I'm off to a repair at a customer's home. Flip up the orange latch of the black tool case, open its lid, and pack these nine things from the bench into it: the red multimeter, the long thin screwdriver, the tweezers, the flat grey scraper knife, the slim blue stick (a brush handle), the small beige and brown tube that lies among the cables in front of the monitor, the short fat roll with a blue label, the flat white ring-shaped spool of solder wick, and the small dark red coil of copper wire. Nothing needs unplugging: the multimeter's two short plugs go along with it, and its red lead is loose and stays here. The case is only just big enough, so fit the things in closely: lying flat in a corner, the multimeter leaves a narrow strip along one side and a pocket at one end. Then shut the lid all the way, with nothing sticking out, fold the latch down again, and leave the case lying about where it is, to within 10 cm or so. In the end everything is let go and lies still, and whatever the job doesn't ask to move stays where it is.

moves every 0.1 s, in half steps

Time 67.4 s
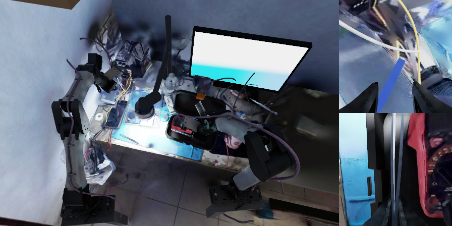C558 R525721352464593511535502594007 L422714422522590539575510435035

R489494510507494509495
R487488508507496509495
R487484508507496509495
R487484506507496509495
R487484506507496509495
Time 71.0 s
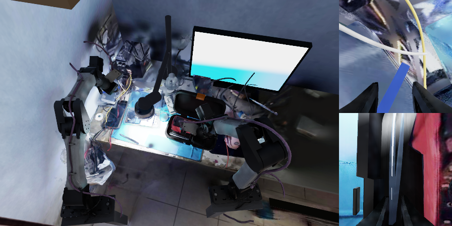C558 R524730353459590512529500596012 L422719424522590538575509435035

R508480499
R508476499
R506468501
R503462506
R501458508
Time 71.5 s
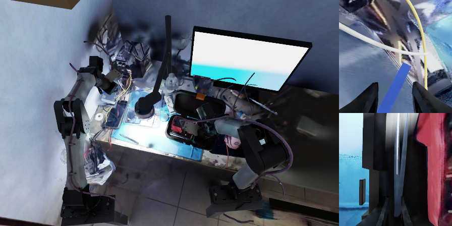C558 R525729351460591510529502596012 L422719424522589539575510435035

R502458510
R501466508
R499472508
R499476508
R497476509
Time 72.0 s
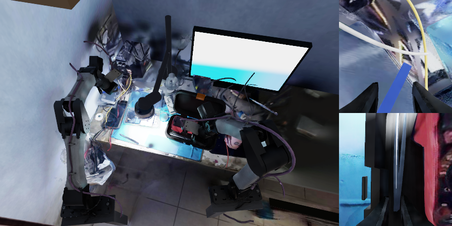C558 R526727351460591510529502596012 L422719424522590539575510435035

R498476511
R496476511
R496478511
R499486506
R500496502
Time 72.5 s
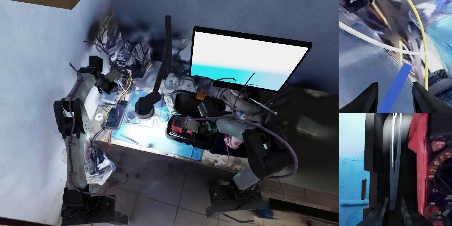C558 R525724353459590513529500596012 L422719424522590539575510435035

hold
hold
hold
hold
R508466499 L500502500500498500486
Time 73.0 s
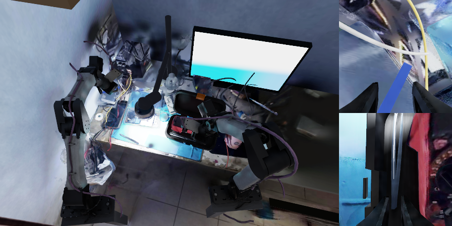C558 R525724352459591512529501596012 L422719424522590539575510435031

R517430495 L500502500500498500486
R545410505498506498500 L500504500500500500473
R573414511493512497500 L502502500500500500480
R605456512483522493500 L510482484500500500492
R619488507474526492500 L517462469500500500492
